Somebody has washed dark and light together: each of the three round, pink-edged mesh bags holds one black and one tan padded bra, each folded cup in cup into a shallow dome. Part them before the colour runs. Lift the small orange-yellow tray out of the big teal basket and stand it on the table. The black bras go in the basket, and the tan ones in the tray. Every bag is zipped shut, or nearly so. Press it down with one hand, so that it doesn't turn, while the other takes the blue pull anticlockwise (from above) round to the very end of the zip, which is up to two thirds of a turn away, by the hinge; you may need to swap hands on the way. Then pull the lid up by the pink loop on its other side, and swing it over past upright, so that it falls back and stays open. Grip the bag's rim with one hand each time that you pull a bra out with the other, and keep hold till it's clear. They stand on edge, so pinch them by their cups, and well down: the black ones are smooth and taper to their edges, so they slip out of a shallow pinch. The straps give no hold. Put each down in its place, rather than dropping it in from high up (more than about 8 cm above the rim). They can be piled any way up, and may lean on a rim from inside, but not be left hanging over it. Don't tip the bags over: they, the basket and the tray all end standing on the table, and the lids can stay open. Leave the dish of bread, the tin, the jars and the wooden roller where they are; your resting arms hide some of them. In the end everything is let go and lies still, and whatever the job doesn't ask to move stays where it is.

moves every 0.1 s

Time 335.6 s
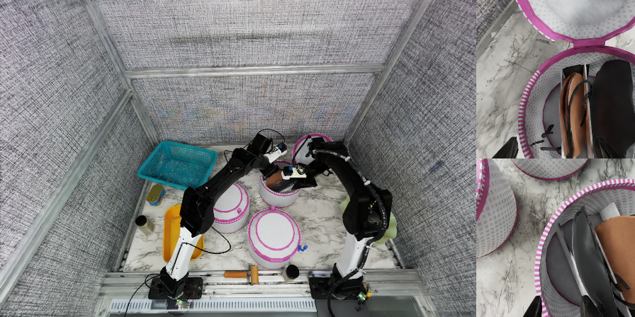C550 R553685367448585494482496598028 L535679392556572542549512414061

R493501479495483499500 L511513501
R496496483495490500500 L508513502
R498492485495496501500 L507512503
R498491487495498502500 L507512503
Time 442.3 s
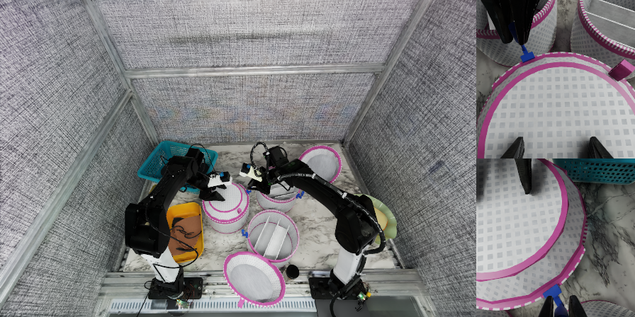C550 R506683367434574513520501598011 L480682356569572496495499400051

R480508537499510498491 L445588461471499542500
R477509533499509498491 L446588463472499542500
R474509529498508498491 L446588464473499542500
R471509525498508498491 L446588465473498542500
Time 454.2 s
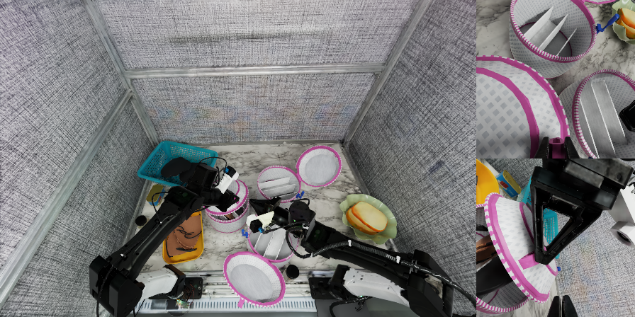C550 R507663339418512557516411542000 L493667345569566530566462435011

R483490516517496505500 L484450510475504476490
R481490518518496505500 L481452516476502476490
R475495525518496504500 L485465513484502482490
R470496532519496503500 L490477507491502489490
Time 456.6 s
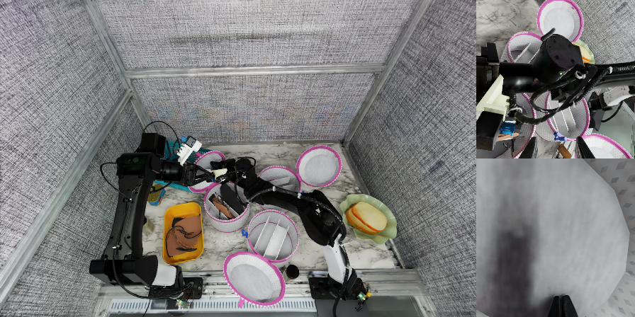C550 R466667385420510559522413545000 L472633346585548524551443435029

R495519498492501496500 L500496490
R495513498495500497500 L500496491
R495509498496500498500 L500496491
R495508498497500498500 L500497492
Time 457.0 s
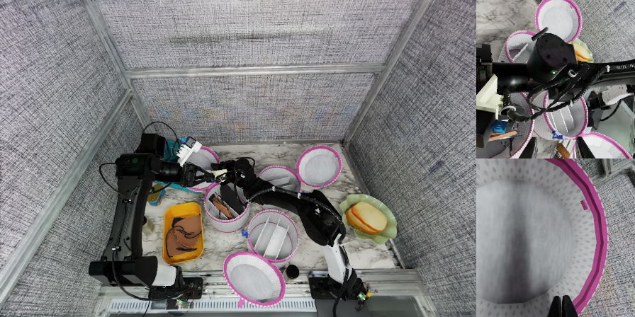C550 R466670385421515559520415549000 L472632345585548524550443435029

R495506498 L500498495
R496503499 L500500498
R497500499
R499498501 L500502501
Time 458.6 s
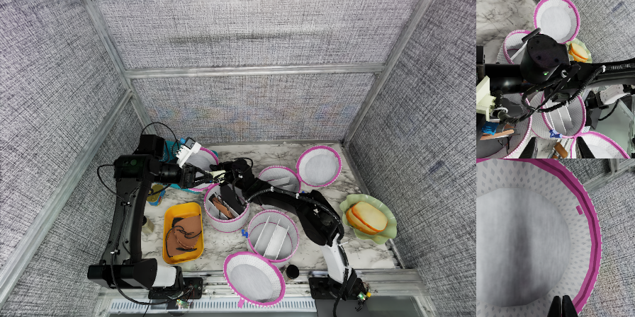C550 R465671385421517559519416550000 L472632344585547524550442435029

R507501493491502501528 L497502496504500503535
R514503487481504501528 L495503492508500505535
R527501473470508502519 L491504482514500509518
R537494460464510503500 L487502474521499513500
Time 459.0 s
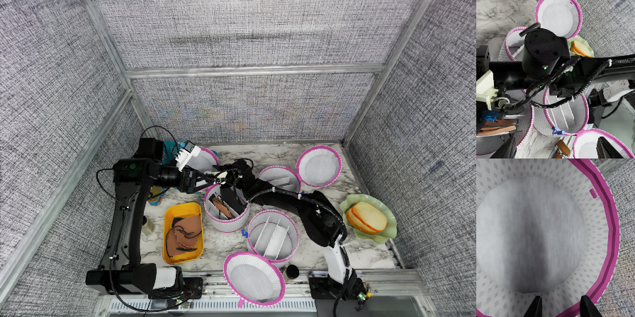C550 R468676382424528558521426564028 L471633340583549525552446434064

R544483441462512504500 L485505471527501517500
R545480430461512505500 L484510472530503520500
R544491419464508501500 L483521484528507524500
R541503415466505498500 L483530495526510528500
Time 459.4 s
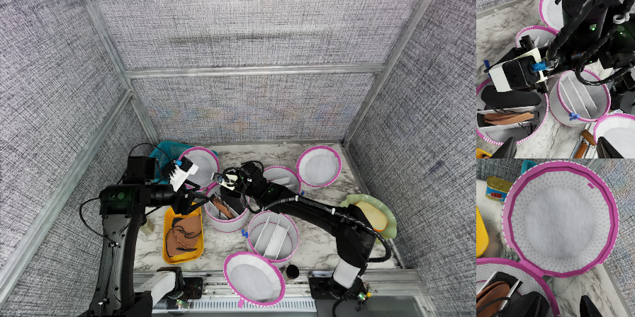C550 R480667361426542553531451582028 L468636330576555536556474421064

R536515416472500493500 L485540513522518532500
R530520418477496491500 L488546524518525534500
R520522430482494490500 L496549536514533535500
R512522440485494490500 L502551543510537534500
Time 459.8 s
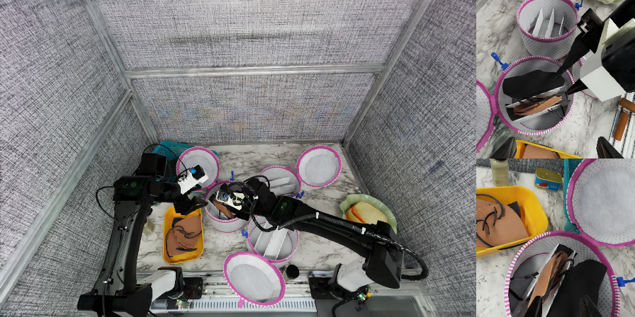C550 R485670338427557539524467591028 L466650337565571526539498408064

R503522456486497490500 L509547544510541533500
R498523466485500491500 L512542541510543531500
R491521481484506492500 L517533533512544528500
R484521492484510493500 L520532528512545527500
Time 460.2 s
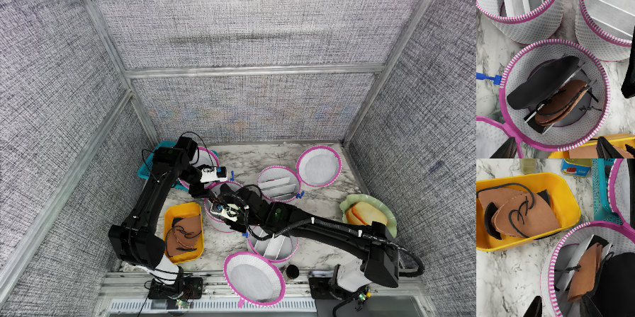C550 R482676328432567530521479595028 L473665352550586506497509400064

R481521502484514494500 L522531520511545526500
R482522507483516494500 L523529516510544525500
R484518510484517496500 L521525511509540523500
R485515511486516497500 L518522507508537521500
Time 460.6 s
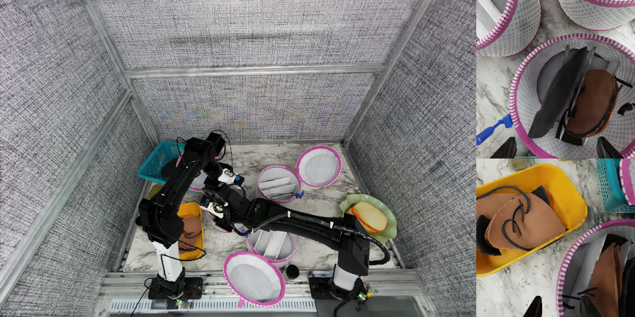C550 R473682331439574529534492594028 L484674360532595498454514412064

R489512509489514498500 L514518503507531518500
R490510509491512498500 L513515502506526515500
R496507505494508498500 L505509500503517511500
R501503501496504498500 L499505499501510508500
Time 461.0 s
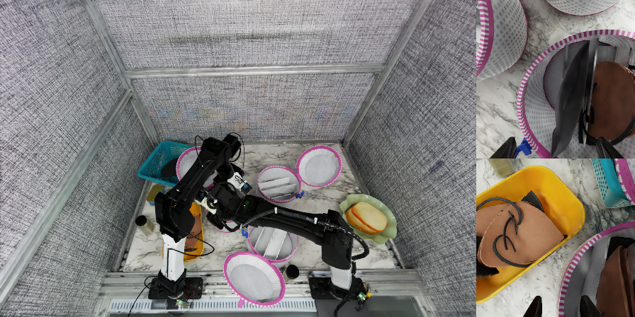C550 R468685334442576529544499590028 L490679362521598498434513426064

R506501498497502497500 L494502497500505506500
R506499498 L494501496499504505500
R505499499 L494501496499503505500
R505501499 L496501497499502504500
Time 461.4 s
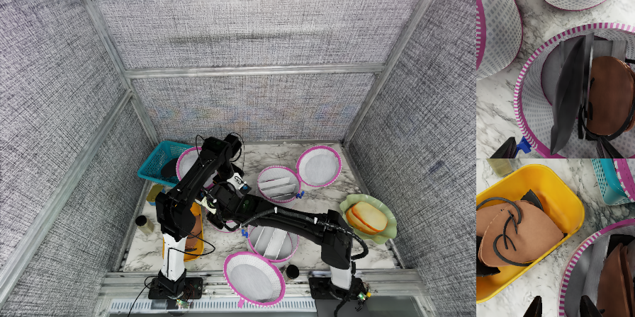C550 R468685334443577529545500589028 L488679361518598498431511428064

R505502499 L498502498499501503500
R503501499 L500502498
L501502499
R501498501
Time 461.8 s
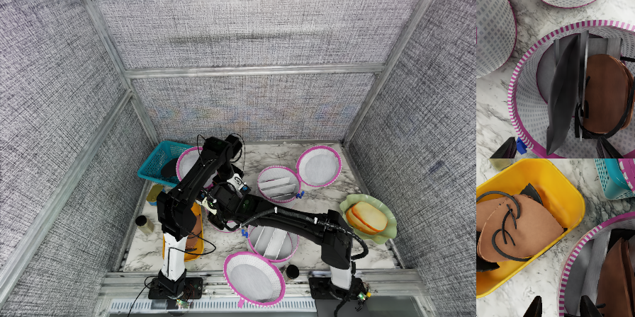C550 R469686333445578528545500589028 L488679361516599497431509429064

R500498501
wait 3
R496508503501499502500 L503506503501500499500
R492518505502498504500 L504513506502499498500
R492527505502498503500 L505526507
R495535502500498500500 L504534506
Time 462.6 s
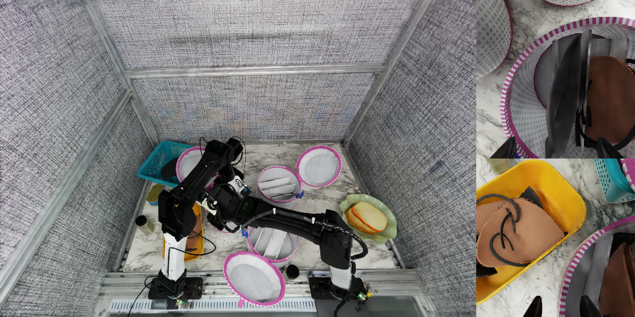C550 R468689334443577529545500589028 L488686361515599495430507428064

R497529502500498499494 L504535505502499498500
R498521501500498499494 L503533504504499497500
R499512501 L503524504504499497500
R500510500 L502517502504499497500
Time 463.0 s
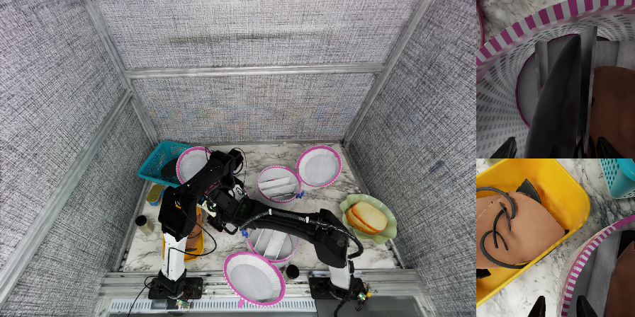C550 R467693335443577529544499590023 L488700360513599491430502428064

R501510500 L503504504505499497500
R501511500 L502498502504499497500
R502511499 L502493502504499497500
R502511499 L501492500504499497500
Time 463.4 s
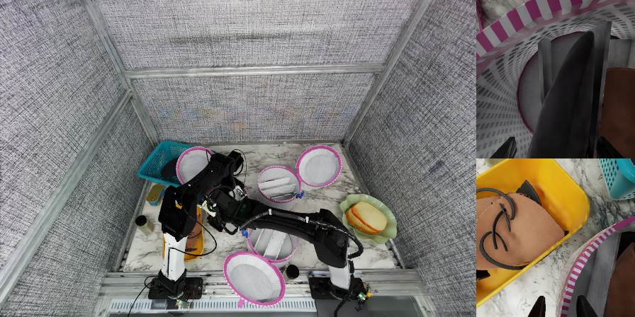C550 R467693335443577529544499590023 L488703361514599493430504428064

R501510499 L500492499503499498500
R500506499 L500491499503499498500
R499503499 L500490499503499498500
L500491499503499498500
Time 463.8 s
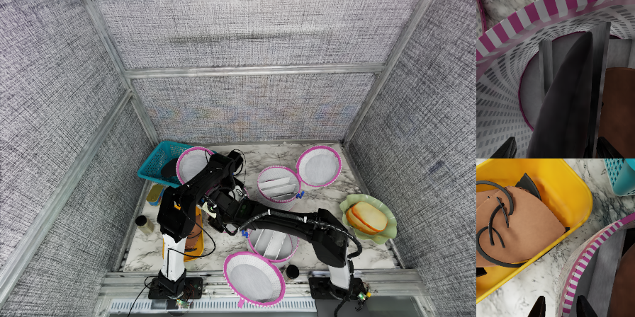C550 R467695335443578528543499590023 L488701361515599494431506428064

L500495499
hold
hold
L500502500
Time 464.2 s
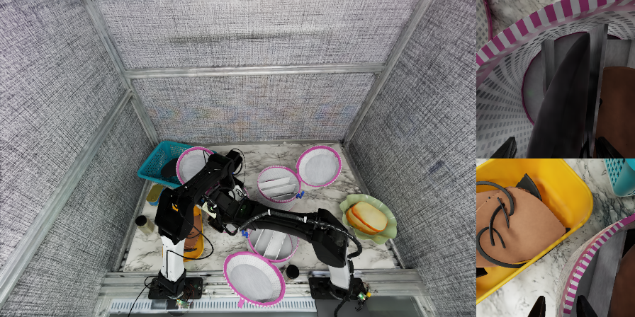C550 R467695334443577528543499590023 L488700361515599496431508428064

hold
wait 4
R501500500500501500478 L500501500499500500460
R501500500500501500478 L500502499499500500460
R500500499500500500492 L500498500499500500460
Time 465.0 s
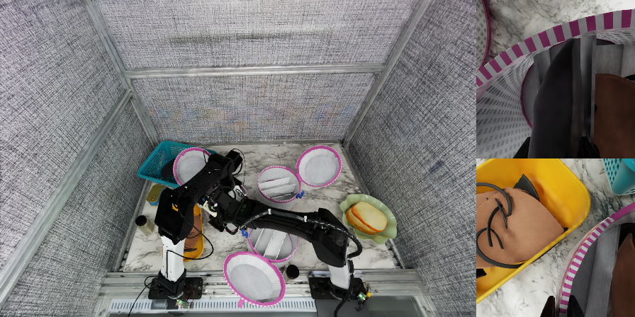C550 R467695335443577528544500590008 L488700360515599496431508428036

R500500499501499500493 L501495501499500500465
R500500499501499500493 L501495501499500500465
R500500499501499499493 L501496501499500500465
hold
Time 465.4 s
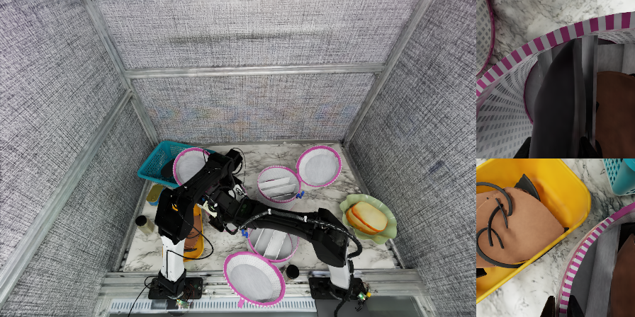C550 R467695335443577528544500590008 L488699361516599496431508428036

hold
hold
hold
hold
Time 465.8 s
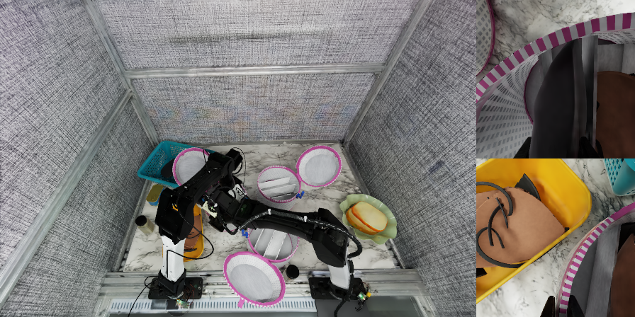C550 R467695335443577528543500590008 L488699361515599496431508428035

hold
hold
hold
hold
L498494495498500501490
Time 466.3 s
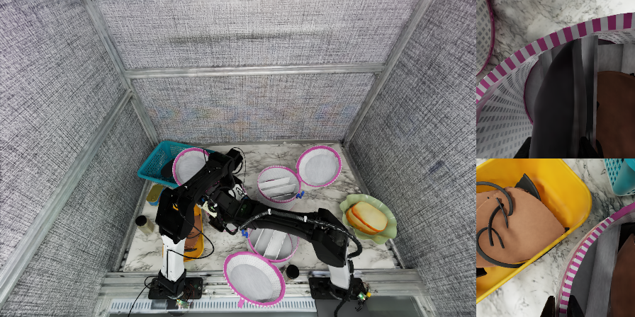C550 R467695335443577528543500590008 L488698361515599496431507428035

L495486490496500502490
L495468491496500502490
R501500502 L495453491497499502490
R501500502 L497439501506498498490
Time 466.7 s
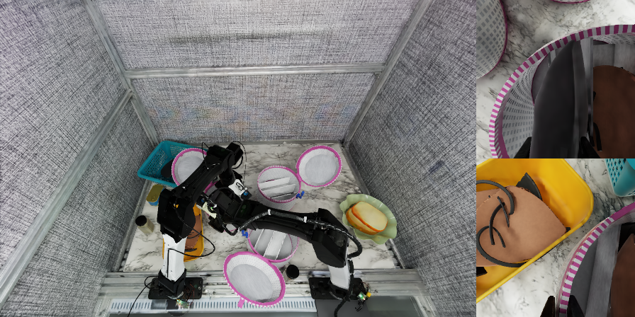C550 R467695334443578528543499590008 L489688362516599496431509428035

R501500502 L499432510514497495490
R501500502 L494428518522492493490
R501500502 L489420526530488491490
R501500502 L476424525529481488490
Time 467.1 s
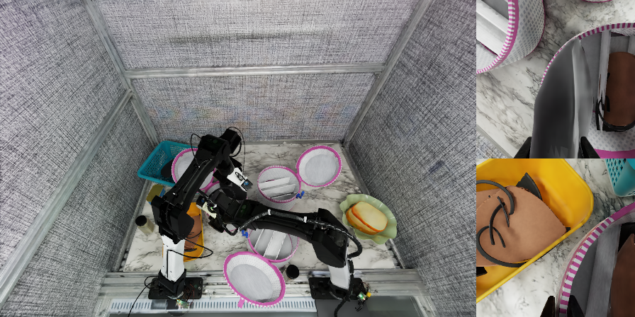C550 R467695334443578528543499590008 L489669366523596514437525427035

L466427526528475484490
L452433527526467480490
L445441526524464477490
L440443525525462476490
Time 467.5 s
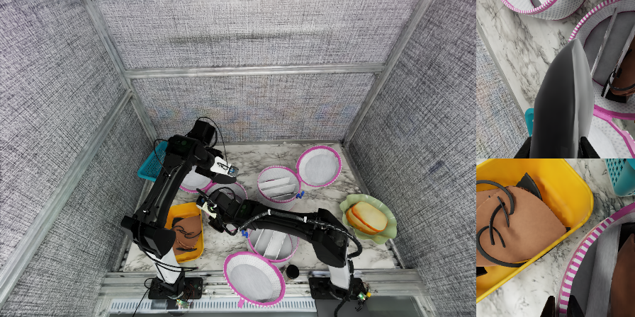C550 R467695334443578528543499590008 L473653370528587540468548418035

L437440525528462476490
L436436525531463478490
L435433525533465480490
L434442530531467483490
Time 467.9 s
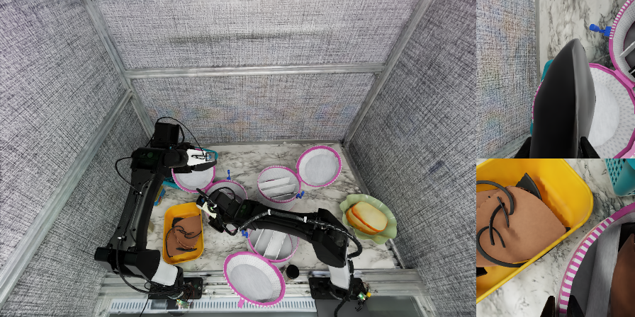C550 R467695335443578528543499590008 L451641373521572566509566425035

L433452535528468485490
L437473542520471487490
L440490547513474489490
L447509554506479490490
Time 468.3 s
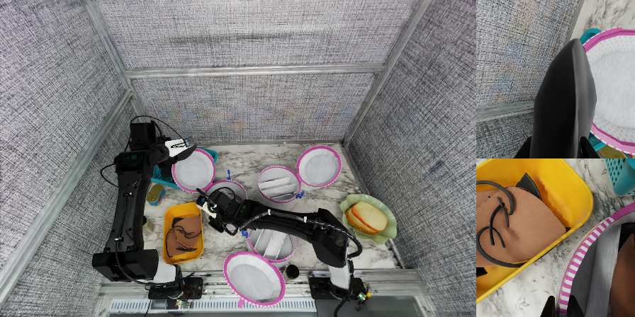C550 R467695335443578528543499590008 L431638383508563577537570439035

L452524558500482490490
L456536559496485492490
L458543556494486493490
R499497500502499500493 L464551552493489494490
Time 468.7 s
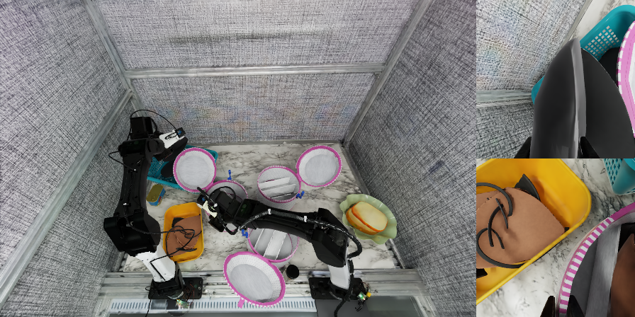C550 R467695335443578527544501590008 L418654400504570571553559439035

R498495501502499501493 L469551549494491496490
R497493502502499502521 L474542546500493498490
R496491502503499503521 L475531545506494500490
R496489501502499503517 L480523535510495501490
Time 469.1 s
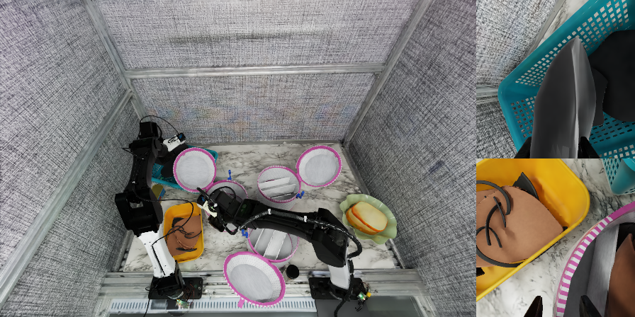C550 R468696335444578528544499590027 L412676411504579561559547435035

R496487500501500504500 L484519527511496502490
R499478498500500503500 L489518515509497502490
R502468496 L492518509507497502490
R502448496500500504500 L492508508507498502490
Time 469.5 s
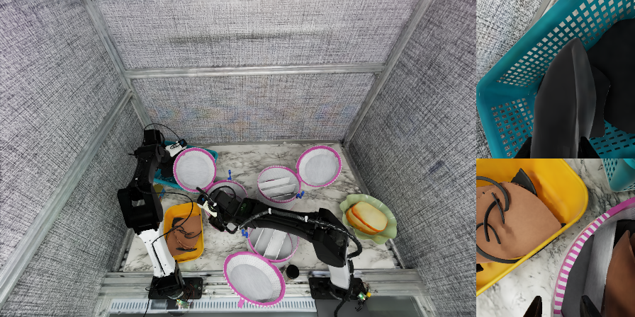C550 R469694335446580528544498590028 L411688411505580559561545434035

R502431496501500506500 L492498509508498503490
R499432497502500508500 L491488512510498503490
R499443497502500509500 L491486511510498503490
R501464495501499507500 L491485510509498503523
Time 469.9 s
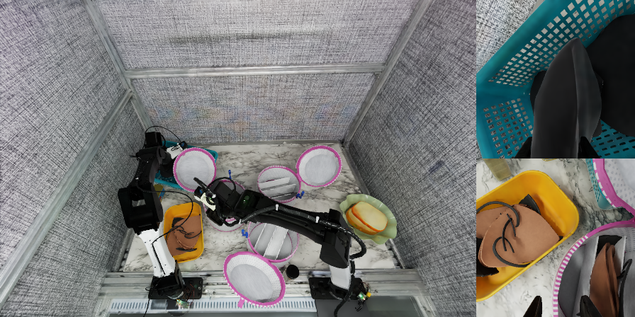C550 R468680336444577529544498590028 L411690411505580559561545435036

R501478495500499505500 L492485510509498503523
R500481496500499505500 L492484510509498503520
R499480497501500506500 L492485509508498503500
R498479497501500507500 L492486507507498503500
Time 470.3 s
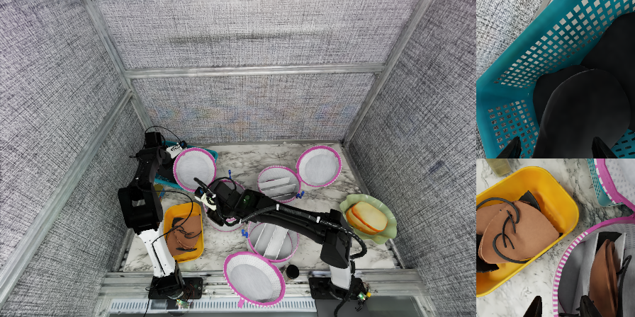C550 R469681335445578529544498590028 L411690413504578562561547436056

R497478497501500507500 L494486505506498502500
R497480497501500506500 L495488503504498502500
R497484498501500505500 L497489502503499502500
R496491498500500504500 L498492501
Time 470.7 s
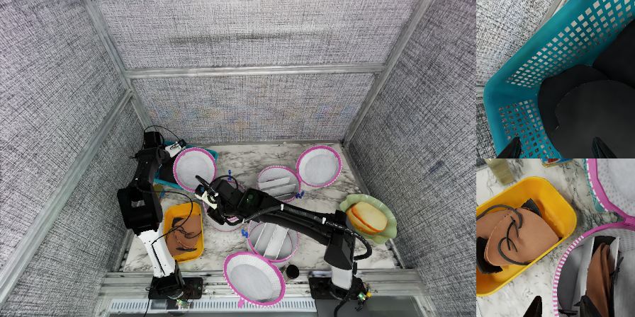C550 R469676335442576530544498590028 L409688414502576565561551439056

R496496499 L499495500
R497500499
R498501498
R499501499
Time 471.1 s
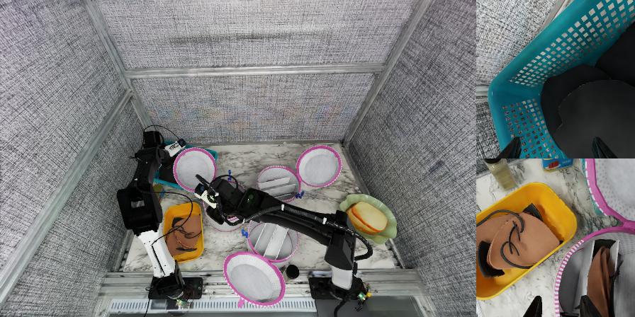C550 R468675335440574530544499590028 L409687414501576565561552439056

R500502499
hold
R500502500
hold
R501502500
R501502500
R500502500
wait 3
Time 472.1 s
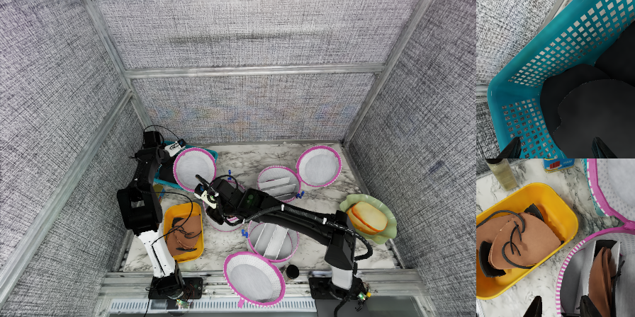C550 R468675335440574530544499590028 L409687414501576565561551439056

hold
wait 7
R500501500 L497494491498500499500
R500500500 L494488482497500499500
R501499501500500500500 L493470471498501500500
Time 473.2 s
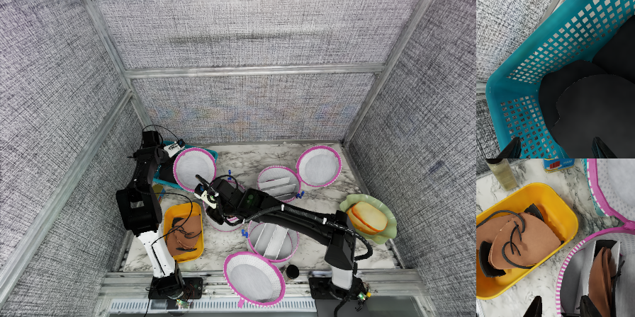C550 R468675335440574530544499590028 L408685411501577563561550438056

R502499502500501501500 L493453464500503501500
R507496509500505502500 L502436460504507505505
R513493515500508502500 L511429459506511508505
R522487525500512503500 L526434460507516511500
